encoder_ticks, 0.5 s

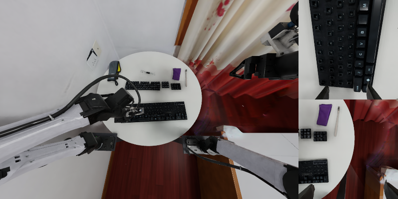R joints -13 78 98 -85 -6 -12, 273 -352 315, 46 2 -89, 2 -100 -1, 92. L joints -48 75 46 -50 -2 37, 167 137 82, 17 -12 -98, -98 -10 -15, 48. Camera 54 -3 573, 38 2 -92, 3 -100 -1
1900,2930,3168,1081,1976,1908,92,1503,2898,2566,1480,2025,2474,48

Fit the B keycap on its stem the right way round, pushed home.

1900,2930,3168,1081,1976,1908,92,1548,2818,2532,1480,2047,2525,48
